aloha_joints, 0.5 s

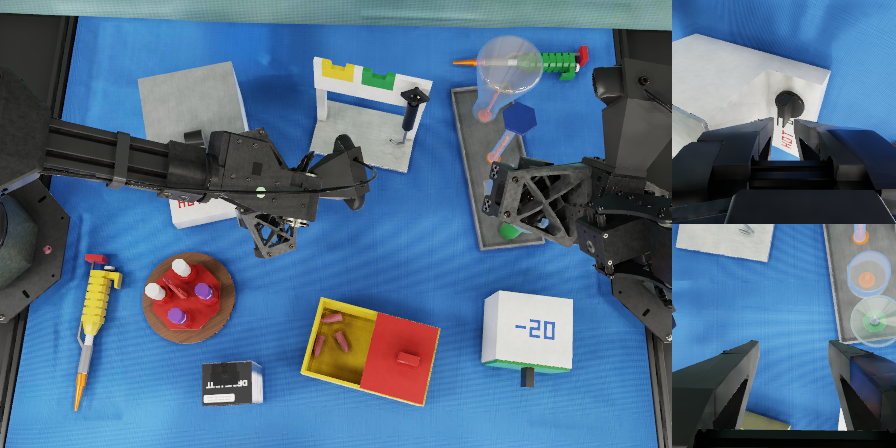R joints 19 -20 26 -34 85 116, 29 -189 259, 53 19 -82, 0 -97 -23, 37. L joints 2 23 11 19 82 -27, 79 130 68, 32 43 -85, -85 -27 -45, 16. Camera -180 4 819, 27 0 -96, 3 -100 1
[0.036, 0.405, 0.186, 0.330, 1.439, -0.463, 0.23, 0.332, -0.350, 0.450, -0.600, 1.477, 2.023, 0.55]

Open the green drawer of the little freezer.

[0.024, 0.389, 0.166, 0.338, 1.448, -0.465, 0.23, 0.504, -0.230, 0.468, -0.516, 1.523, 2.207, 0.55]
